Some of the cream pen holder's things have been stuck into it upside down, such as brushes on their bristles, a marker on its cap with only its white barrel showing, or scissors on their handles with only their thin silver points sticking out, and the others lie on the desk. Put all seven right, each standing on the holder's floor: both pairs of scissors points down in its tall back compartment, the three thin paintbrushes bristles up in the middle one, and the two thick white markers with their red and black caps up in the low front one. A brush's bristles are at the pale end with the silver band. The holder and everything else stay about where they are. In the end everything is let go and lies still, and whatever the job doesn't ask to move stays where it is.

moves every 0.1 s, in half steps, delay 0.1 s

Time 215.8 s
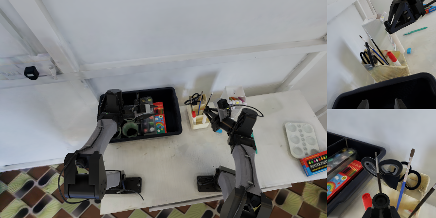C561 R546679350439529574578506562018 L490673345596521519510539408030

R516452516516500516490
R515456513516500516490
R516460510514500515490
R516460510515502513490
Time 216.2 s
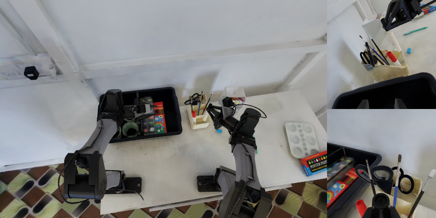C561 R549677352439523576579512560018 L490673345596521519510539408030

R512460508514500509490
R504464506515498507490
R501466503514496503490
R502468501514496503490
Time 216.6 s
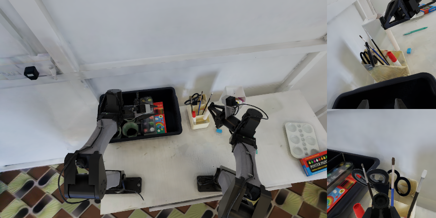C561 R550676353439520577580515559018 L490673345596521519510539408030

R502468501513498500490
R502470501513498500490
R502474501511498499490
R502478501509498499490
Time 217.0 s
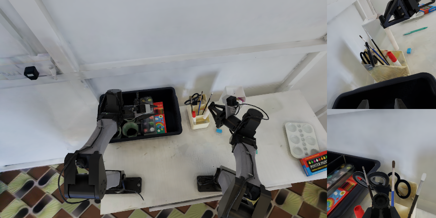C561 R550675353439518577579515559018 L490673345596521519510539408030

R500482500507498498490
R500488500
R499490502
R501492503
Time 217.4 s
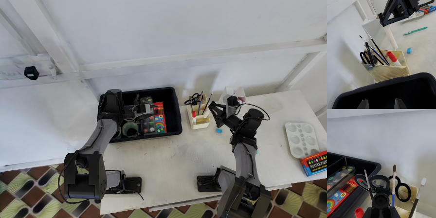C561 R550674353438516577578514561018 L490673345596521519510539408030

R501492503
R501494503
R501494503
R501494503
R501494503
R501496503
hold
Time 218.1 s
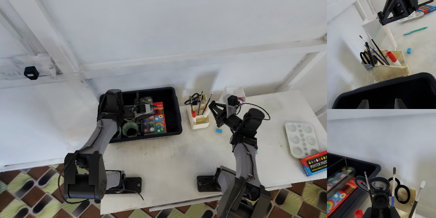C561 R551672353438515577578512561018 L490673345596521519510539408030

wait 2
R498514499
R497526497
R497552497502500501490
R497580497504500501490
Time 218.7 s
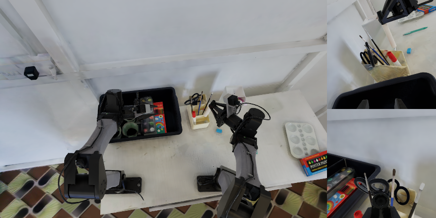C561 R551672353438514577578511561018 L490673345596521519510539408030

R498600499
R500588500
R500554500506500500490
R499540497507500498490
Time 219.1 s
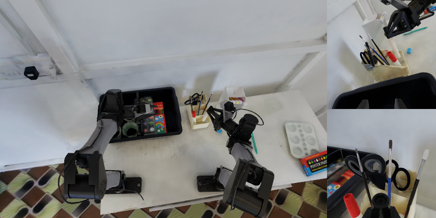C561 R551686354438515577579513561018 L490673345596521519510539408030

R497538495
R496542492497498501490
R495544490
R496540488
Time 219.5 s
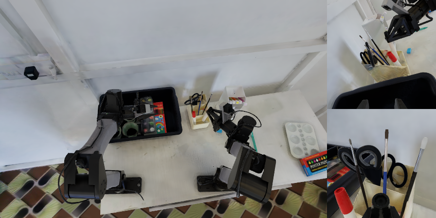C561 R552690355438514578579511561018 L490673345596521519510539408030

R494540485
R494540485
R494536485
R495536484
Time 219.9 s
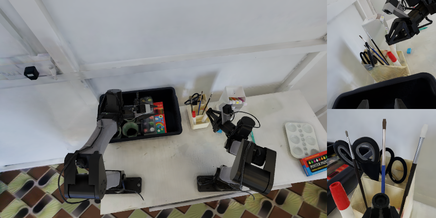C561 R552693355438514577579511561018 L490673345596521519510539408030

R495532484
R495526484
R493522483
R493522483
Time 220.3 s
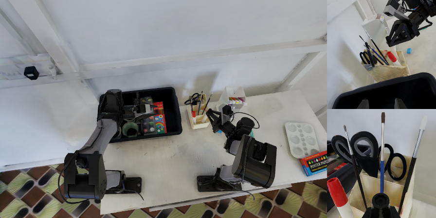C561 R552694356438513577579511561018 L490673345596521519510539408030

R493522483494500500490
R493524483493500502490
R494520485493500502490
R496514492496500501515
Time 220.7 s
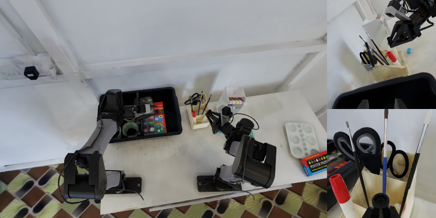C561 R551696354438514577578512561018 L490673345596521519510539408030

R499508497498500499515
R501506498498500499513
R499504497
hold
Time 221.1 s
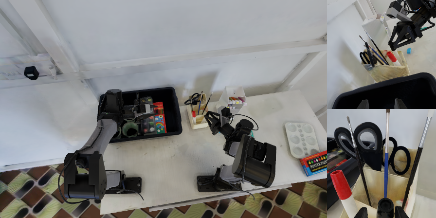C561 R551697354438515577579512561031 L490673345596521519510539408030

hold
hold
hold
hold
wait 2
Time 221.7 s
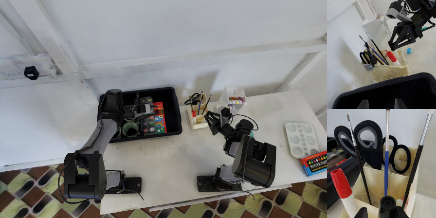C561 R551697353438515577578512561031 L490673345596521519510539408030

hold
hold
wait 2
R506496494
R515494486
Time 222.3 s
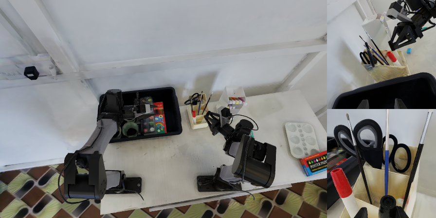C561 R551697353438515577578513561031 L490673345596521519510539408030

R523492474498502499500
R526490467
R513486468492502497500
R501488473487502496500
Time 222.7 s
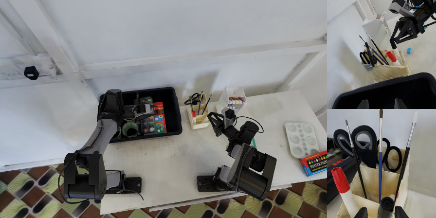C561 R556695350442516580581510557031 L490673345596521519510539408030

R490484480481506494500
R492482487478512490500
R496480486475518487500
R497482484473520487500
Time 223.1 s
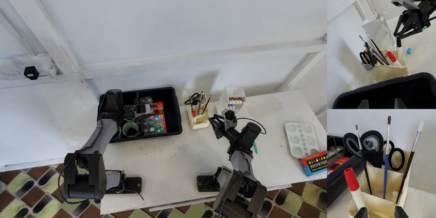C561 R554690346445521581583507555031 L490673345596521519510539408030

R502482475471522486540
R506480470469522485540
R507472460466524482540
R507468454467524480521
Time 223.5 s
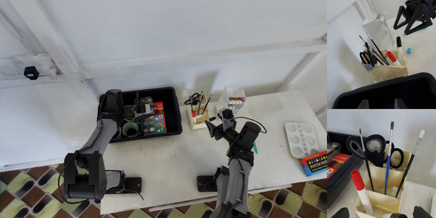C561 R553684342455532583588504547075 L490673345596521519510539408030

R505472453468522483512
R508482456469520485500
R510494470476516490500
R510500482483512494500
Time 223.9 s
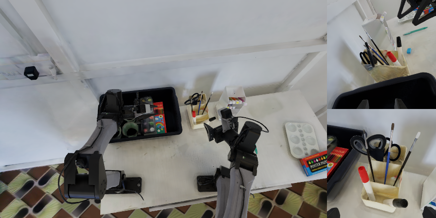C561 R553678336465545582592501539091 L490673345596521519510539408030

R509498492491508495500
R506488500497504495500
R505480504
R504476506506502496500
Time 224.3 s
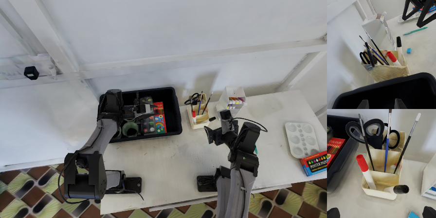C561 R554681333468551580593502536091 L490673345596521519510539408030

R504478508505500497500
R503488505
R501494504
hold
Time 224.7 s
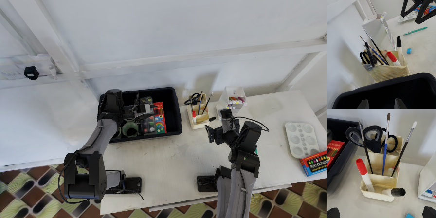C561 R554678334469550581593500535091 L490673345596521519510539408030

hold
hold
hold
hold
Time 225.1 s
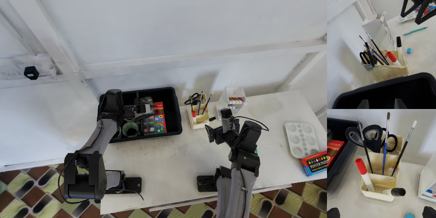C561 R554679334469551580593501535091 L490673345596521519510539408030

R501496503
hold
hold
R499496502
R499496502
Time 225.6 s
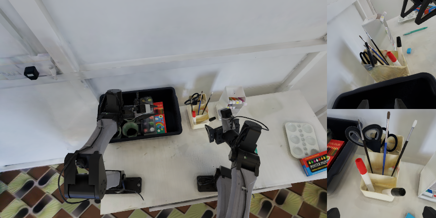C561 R554679334469551580593501536091 L490673345596521519510539408030

R500496500
R500496500
R497496501
hold
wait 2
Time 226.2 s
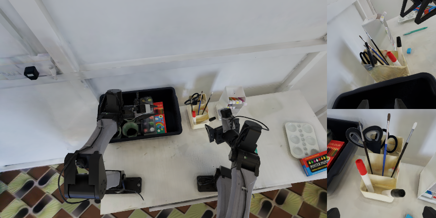C561 R554678334469550580593500536091 L490673345596521519510539408030

done
